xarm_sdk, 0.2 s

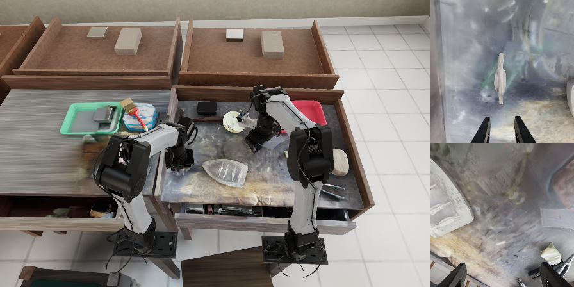R 356 -147 111, -3 -1 -100, 74 -67 -1, 78. L 275 153 41, 0 -1 -100, 21 -98 1, 27. Camera -194 4 917, 56 2 -83, 4 -100 0
right.set_servo_cartesian([355.6, -146.7, 111.1, -179.2, 1.8, 48.2])
right.set_gripper_position(704)
left.set_servo_cartesian([275.2, 153.2, 41.0, 179.5, 0.2, 11.8])
left.set_gripper_position(247)

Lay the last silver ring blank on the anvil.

right.set_servo_cartesian([364.4, -167.4, 133.9, -179.9, 0.4, 45.3])
right.set_gripper_position(703)
left.set_servo_cartesian([272.1, 154.7, 38.6, 180.2, 0.8, 11.8])
left.set_gripper_position(246)
